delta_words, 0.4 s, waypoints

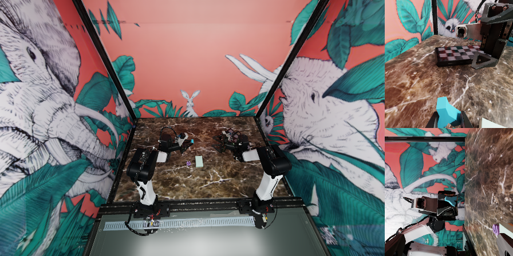R 156 750 491, -95 7 30, 8 100 -1, 96. L 1 765 494, 90 17 39, 40 -4 -92, 25. Camera 906, 1 77 63, 100 -1 0

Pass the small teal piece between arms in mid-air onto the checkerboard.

R left 32 up 10 away 2 tipnear 2 ccw 9 tipleft 4 L right 58 up 20 away 2 tipaway 4 cw 11 tipright 9 close 25
